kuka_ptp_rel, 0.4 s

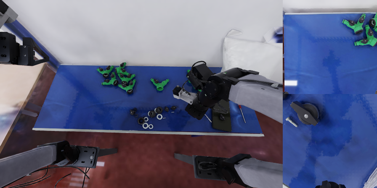R joints 25 88 54 -57 1 -27, 217 -202 48, -2 -1 -100, 79 -61 -1, 20. L joints 12 76 98 -84 6 10, 275 357 303, 48 1 -88, 1 -100 -1, 92. Camera 58 -4 548, 42 6 -90, 7 -100 -4

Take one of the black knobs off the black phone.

R: PTP_REL {A1 0.19, A2 1.60, A3 -1.67, A4 2.91, A5 -0.14, A6 0.26}
R: GRIP(15.9)
